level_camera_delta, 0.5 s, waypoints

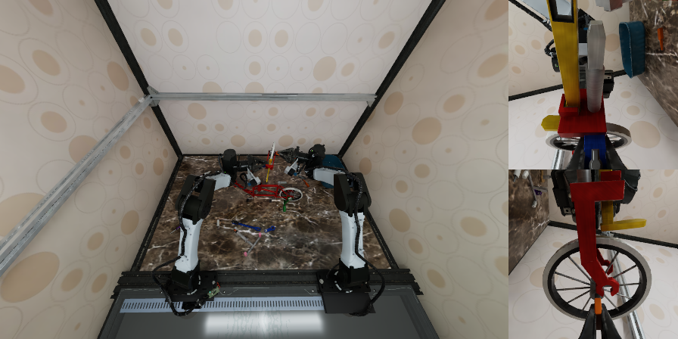R 139 563 589, -98 -8 20, 3 -97 -24, 6. L 62 582 533, 99 -1 14, -2 97 26, 13. Camera 793, 1 76 65, 100 -1 0

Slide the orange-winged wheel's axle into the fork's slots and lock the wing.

R499494499502500501494 L500500502500499500487
